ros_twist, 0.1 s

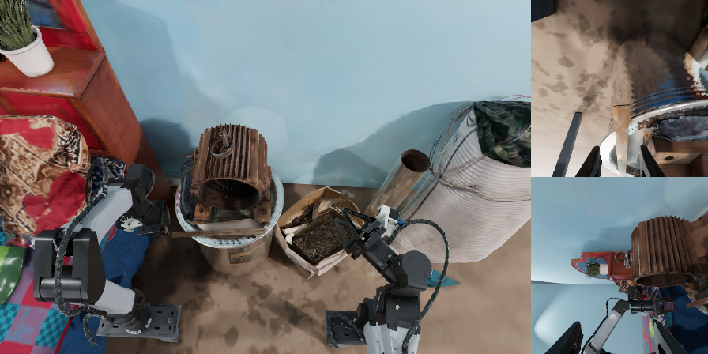R 203 -208 677, 74 67 7, 2 7 -100, 61. L 248 268 467, 1 -26 -97, 100 7 -1, 33. Camera -119 -26 1373, 52 0 -85, 3 -100 1

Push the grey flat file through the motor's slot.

right_twist: {linear: {x: 0.000, y: 0.000, z: 0.000}, angular: {x: 0.00, y: 0.00, z: 0.00}}
right_gripper: {position: 0.062}
left_twist: {linear: {x: 0.004, y: -0.001, z: -0.008}, angular: {x: 0.00, y: 0.00, z: 0.00}}
left_gripper: {position: 0.032}
